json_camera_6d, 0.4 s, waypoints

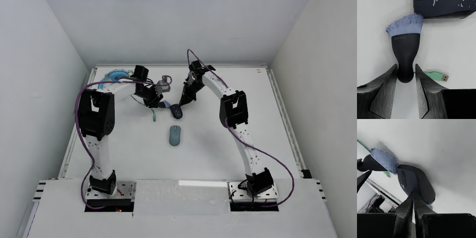R 7 -81 981, -62 46 64, 78 44 44, 0. L -118 -81 969, 56 21 80, 32 83 -45, 25. Camera 856, 0 -49 -87
{"right": {"position": [0.007, -0.081, 0.981], "rotation": [0.079, -0.768, 0.636, 0.783, 0.443, 0.437], "gripper": 0.000}, "left": {"position": [-0.118, -0.081, 0.969], "rotation": [0.761, -0.509, -0.401, 0.321, 0.834, -0.449], "gripper": 0.025}}

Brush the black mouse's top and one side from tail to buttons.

{"right": {"position": [0.015, -0.060, 1.002], "rotation": [0.087, -0.756, 0.649, 0.831, 0.414, 0.371], "gripper": 0.000}, "left": {"position": [-0.124, -0.100, 0.972], "rotation": [0.760, -0.478, -0.441, 0.266, 0.847, -0.460], "gripper": 0.000}}
